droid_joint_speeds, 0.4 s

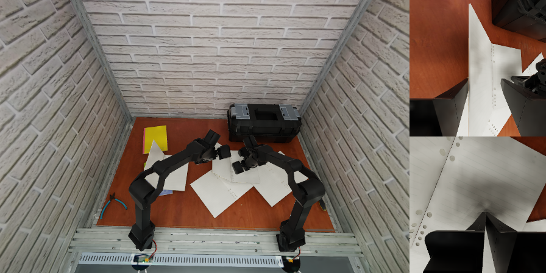R joints 19 107 67 -34 1 -4, 366 -181 22, 25 8 -97, 38 -92 3, 0. L joints -39 109 82 -29 3 -45, 372 -10 114, 41 -40 -82, -1 -90 43, 48. Camera -122 52 890, 63 0 -78, 1 -100 1

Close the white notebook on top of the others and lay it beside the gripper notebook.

[0.00, 0.00, 0.00, 0.00, 0.00, 0.00, 1.00, -0.07, -0.03, -0.03, 0.10, -0.07, -0.07, 0.45]
